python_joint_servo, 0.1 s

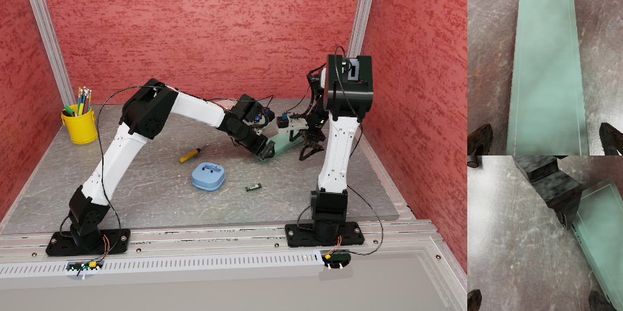R joints -10 99 68 -63 -22 -110, 298 -287 73, 0 39 -92, 99 14 6, 94. L joints -54 134 99 -13 -1 0, 355 -182 33, 41 -53 -74, -80 -61 0, 93. Camera -600 -36 732, 79 -4 -61, -5 -100 0
right.servo_j([-0.176, 1.729, 1.192, -1.097, -0.392, -1.923])
right.gripper.move(0.094)
left.servo_j([-0.944, 2.331, 1.723, -0.219, -0.024, 0.008])
left.gripper.move(0.093)

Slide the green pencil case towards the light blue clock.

right.gripper.move(0.095)
left.servo_j([-0.944, 2.331, 1.722, -0.219, -0.022, 0.009])
left.gripper.move(0.089)
